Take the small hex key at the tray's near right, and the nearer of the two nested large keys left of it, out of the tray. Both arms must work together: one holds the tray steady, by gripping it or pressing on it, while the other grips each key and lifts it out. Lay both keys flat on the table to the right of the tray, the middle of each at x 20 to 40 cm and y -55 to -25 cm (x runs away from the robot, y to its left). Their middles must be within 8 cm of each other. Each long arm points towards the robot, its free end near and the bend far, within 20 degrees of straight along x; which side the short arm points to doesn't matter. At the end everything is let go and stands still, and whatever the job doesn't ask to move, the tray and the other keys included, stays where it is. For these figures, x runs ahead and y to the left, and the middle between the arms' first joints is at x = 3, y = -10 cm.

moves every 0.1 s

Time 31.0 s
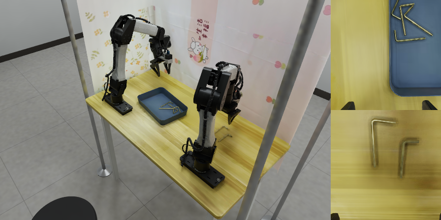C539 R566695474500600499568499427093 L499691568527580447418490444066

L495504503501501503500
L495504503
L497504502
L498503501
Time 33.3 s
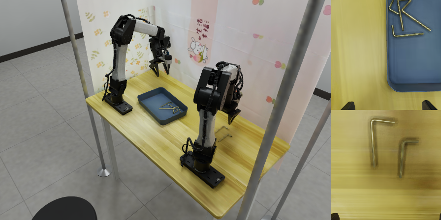C539 R566695474500600499569499427093 L498692569524582448418489444066

done
